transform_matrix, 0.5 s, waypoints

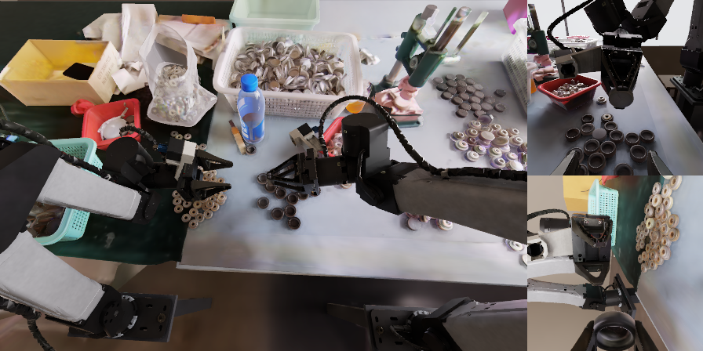R 270 -3 139, -3 97 -26, 10 -26 -96, 29. L 275 100 136, 4 -100 0, -100 -4 0, 51. Camera 55 2 550, 47 4 -88, 4 -100 -2
right matrix: 0.994 0.104 -0.030 0.270 0.056 -0.256 0.965 -0.003 0.093 -0.961 -0.260 0.139; gripper: 0.029
left matrix: -0.005 -0.999 0.038 0.275 0.003 -0.038 -0.999 0.100 1.000 -0.005 0.003 0.136; gripper: 0.051

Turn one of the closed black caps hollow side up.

right matrix: 0.976 0.188 -0.106 0.252 0.204 -0.641 0.740 -0.046 0.071 -0.744 -0.664 0.093; gripper: 0.023
left matrix: 0.023 -1.000 -0.001 0.264 -0.004 0.001 -1.000 0.100 1.000 0.023 -0.004 0.133; gripper: 0.052
